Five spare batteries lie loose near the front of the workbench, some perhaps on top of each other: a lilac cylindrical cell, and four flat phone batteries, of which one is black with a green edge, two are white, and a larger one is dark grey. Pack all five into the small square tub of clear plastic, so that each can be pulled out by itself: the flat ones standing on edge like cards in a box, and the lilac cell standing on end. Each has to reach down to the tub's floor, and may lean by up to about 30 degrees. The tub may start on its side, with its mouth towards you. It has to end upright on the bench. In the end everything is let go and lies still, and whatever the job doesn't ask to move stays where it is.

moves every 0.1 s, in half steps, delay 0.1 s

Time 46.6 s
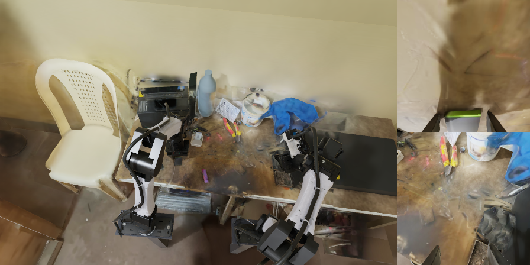C558 R585697343476573564593500536044 L483743362502599485600498500043

L499502498500500503492
L499502498500500503492
L499502498500500503492
L499502498500500503495
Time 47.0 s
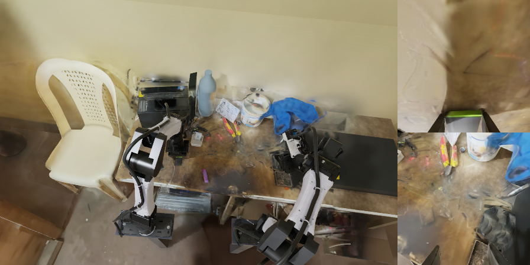C558 R585697343476573564593500536044 L483743362502599485600498500035

L499502498500500503495
L502478509506500501506
L507452518514500499500
L516438526529502498500
L522424531543504496500
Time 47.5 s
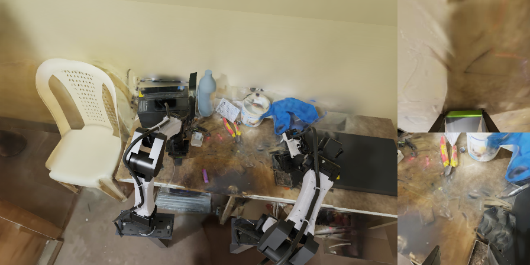C558 R585697343476573564593500536044 L482742362502599486600498500035

L531422529553506493500
L535434521555506495500
L535446515550506496500
L536450513549504497500
